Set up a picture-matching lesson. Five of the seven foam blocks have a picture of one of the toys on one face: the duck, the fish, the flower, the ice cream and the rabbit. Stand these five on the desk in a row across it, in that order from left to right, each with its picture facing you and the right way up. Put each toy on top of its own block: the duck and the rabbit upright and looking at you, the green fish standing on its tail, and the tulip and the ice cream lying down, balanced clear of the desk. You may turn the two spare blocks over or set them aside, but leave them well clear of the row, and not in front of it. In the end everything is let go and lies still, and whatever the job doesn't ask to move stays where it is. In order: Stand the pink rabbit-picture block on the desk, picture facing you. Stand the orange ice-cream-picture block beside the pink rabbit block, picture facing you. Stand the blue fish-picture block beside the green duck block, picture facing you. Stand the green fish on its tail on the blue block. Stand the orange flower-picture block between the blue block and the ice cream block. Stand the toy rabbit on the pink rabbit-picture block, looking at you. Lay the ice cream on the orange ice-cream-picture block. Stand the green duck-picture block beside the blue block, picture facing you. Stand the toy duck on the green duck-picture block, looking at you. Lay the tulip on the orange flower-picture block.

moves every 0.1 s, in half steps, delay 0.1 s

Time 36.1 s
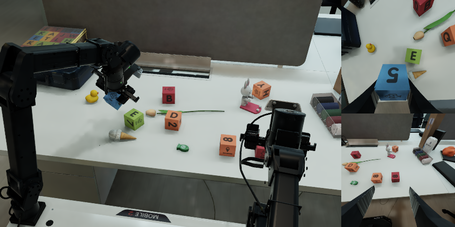C538 R565644411519547586598501478075 L455659473493585553581536454043

L603488467582494450490
L600492463575490442490
L594504462563486435490
L586512464555484431490
L571546469541484438490
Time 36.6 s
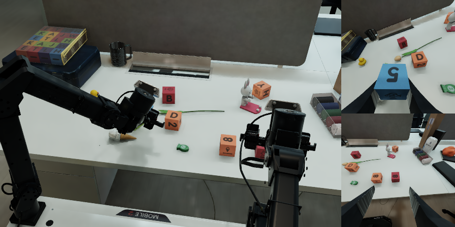C538 R565644411519547586598501478075 L477663461515543589593525473043

L559568471533484442490
L535572484522488459490
L516562493513490471490
L504538502507492482490
L500526502504496490490
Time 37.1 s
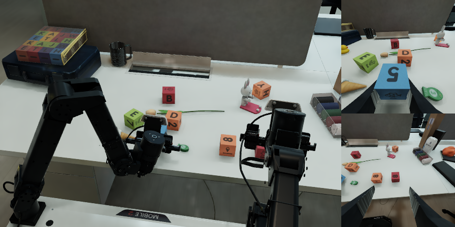C538 R565644411519547586598501478075 L487681455517522596598503482043

L500514502504496492490
L500510502502498494490
L498506500502498494490
L500500500502498494490
hold
